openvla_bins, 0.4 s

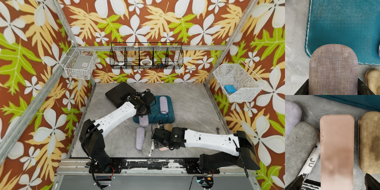R 126 283 743, -10 31 94, 97 -20 17, 92. L 2 115 803, 7 25 97, 98 -18 -2, 63. Camera 864, -1 -64 -77

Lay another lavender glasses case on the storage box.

128 128 128 128 128 128 253 154 107 146 128 133 135 126
